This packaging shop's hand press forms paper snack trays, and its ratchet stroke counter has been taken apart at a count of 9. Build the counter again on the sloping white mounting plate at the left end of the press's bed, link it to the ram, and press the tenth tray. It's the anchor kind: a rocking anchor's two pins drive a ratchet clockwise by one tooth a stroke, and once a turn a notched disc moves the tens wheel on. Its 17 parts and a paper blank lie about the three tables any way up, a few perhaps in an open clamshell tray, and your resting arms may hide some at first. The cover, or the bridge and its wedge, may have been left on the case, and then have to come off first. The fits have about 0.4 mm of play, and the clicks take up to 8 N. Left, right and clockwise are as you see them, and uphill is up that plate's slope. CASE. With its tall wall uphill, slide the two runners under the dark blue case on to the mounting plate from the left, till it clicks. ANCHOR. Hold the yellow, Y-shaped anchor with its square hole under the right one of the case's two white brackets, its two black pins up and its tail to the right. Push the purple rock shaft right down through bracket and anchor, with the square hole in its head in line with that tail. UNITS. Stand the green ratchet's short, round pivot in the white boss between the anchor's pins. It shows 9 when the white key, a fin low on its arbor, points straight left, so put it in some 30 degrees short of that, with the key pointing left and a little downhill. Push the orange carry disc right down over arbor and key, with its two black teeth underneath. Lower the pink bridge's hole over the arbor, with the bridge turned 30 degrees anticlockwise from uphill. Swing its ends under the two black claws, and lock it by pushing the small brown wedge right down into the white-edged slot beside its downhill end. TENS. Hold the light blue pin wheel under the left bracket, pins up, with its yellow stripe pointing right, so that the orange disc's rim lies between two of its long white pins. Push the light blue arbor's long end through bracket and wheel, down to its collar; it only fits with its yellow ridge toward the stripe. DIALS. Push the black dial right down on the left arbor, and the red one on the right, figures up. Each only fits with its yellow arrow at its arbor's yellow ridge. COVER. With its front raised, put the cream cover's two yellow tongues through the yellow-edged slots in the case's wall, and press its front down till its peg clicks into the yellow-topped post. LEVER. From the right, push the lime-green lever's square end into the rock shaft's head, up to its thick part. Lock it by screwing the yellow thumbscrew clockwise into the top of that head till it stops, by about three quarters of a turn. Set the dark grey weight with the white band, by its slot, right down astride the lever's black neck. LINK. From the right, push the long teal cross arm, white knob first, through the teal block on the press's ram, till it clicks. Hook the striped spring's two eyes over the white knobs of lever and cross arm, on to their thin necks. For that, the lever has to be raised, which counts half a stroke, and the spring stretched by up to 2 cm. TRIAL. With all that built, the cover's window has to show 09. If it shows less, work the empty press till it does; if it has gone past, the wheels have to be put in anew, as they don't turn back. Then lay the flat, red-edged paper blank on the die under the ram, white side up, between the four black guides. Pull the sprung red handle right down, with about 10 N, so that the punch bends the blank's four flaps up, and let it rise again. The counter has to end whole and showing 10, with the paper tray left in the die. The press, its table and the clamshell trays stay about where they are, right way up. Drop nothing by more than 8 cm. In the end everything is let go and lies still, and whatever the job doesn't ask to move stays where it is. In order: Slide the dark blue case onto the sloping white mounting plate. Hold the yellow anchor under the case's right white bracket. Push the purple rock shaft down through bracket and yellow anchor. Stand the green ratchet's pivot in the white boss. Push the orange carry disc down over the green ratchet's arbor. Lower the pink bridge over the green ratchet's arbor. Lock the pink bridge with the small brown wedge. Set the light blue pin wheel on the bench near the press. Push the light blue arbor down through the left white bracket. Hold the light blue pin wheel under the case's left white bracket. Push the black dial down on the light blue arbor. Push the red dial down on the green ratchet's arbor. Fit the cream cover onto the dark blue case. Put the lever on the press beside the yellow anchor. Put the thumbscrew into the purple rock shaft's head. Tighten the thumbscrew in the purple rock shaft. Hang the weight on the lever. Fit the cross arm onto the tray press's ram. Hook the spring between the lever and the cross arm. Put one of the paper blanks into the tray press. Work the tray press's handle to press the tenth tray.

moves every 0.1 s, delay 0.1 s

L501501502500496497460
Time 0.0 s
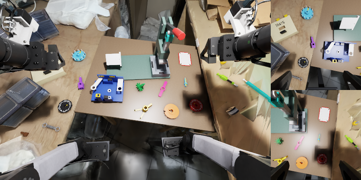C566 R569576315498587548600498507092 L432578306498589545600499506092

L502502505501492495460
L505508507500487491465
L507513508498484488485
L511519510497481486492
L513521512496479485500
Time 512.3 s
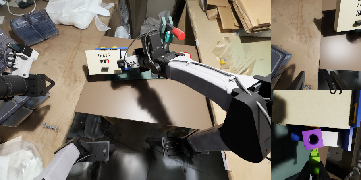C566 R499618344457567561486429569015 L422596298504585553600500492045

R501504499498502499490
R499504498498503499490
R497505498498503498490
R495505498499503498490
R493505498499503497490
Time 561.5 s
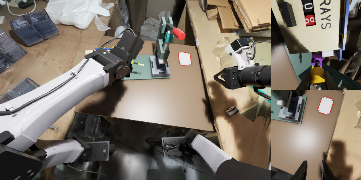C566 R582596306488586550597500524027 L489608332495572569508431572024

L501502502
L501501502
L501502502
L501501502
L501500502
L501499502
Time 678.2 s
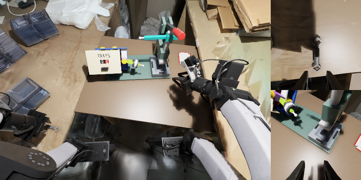C566 R549616318450558564579499562035 L403640263498600502527498596034

L496516503
L497515503
L496510503
L496508503500498501500
L497508502
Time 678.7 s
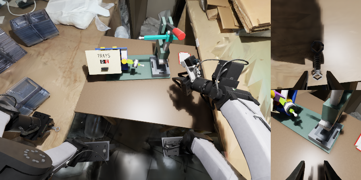C566 R549616318450558564579499562035 L403645263498600503527498596034

L499508501
L500508500499499499500
L500507501
L501506500499499498500
L504505499
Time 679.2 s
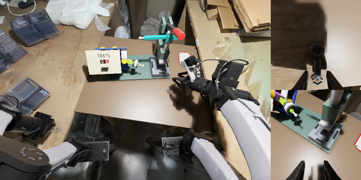C566 R549616318450558564579499562035 L403648263499600502526498596034

L503504499
L502503499
hold
hold
hold
L500501501499499499467
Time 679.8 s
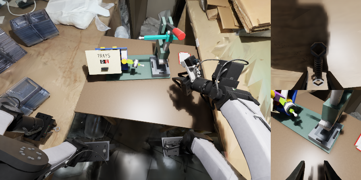C566 R549616318450558564579499562035 L403649263500600502526499596034

L500501501499499499467
L500500501499499499487
L500500501500499500490
L499500501500499500490
L499500501500499500490
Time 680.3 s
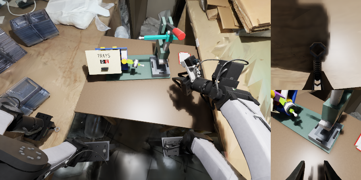C566 R549616318450558564579499562035 L403649263500600502526498597011

L504495498498500498490
L508491495497500496490
L503484498498500498490
L498479501500500500490
L497481501
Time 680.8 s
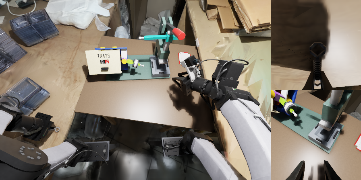C566 R549616318450558564579499562035 L403648263501600501525499597011

L500486499
L504489498
L504490498
L503490498
L502490499
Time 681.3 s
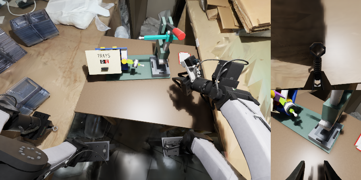C566 R549616318450558564579499562035 L403646263501600501525499597011

L501490499
L500492500
L501496500
hold
hold
